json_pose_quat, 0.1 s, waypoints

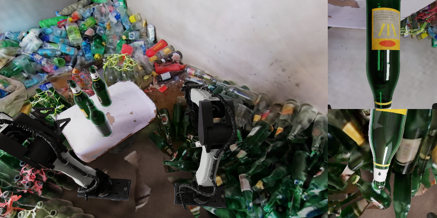R 305 -209 43, -14 -34 -93, -93 -28 24, 81. L 248 413 170, 79 -43 -43, 47 88 -1, 94. Camera -116 -38 853, 53 2 -85, 7 -100 2
{"right": {"position": [0.305, -0.209, 0.043], "rotation": [0.180, 0.799, -0.573, 0.044], "gripper": 0.081}, "left": {"position": [0.248, 0.413, 0.170], "rotation": [0.514, 0.204, 0.822, -0.135], "gripper": 0.094}}

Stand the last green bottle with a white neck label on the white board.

{"right": {"position": [0.309, -0.277, 0.040], "rotation": [0.265, 0.744, -0.586, 0.181], "gripper": 0.080}, "left": {"position": [0.249, 0.413, 0.170], "rotation": [0.513, 0.202, 0.823, -0.137]}}
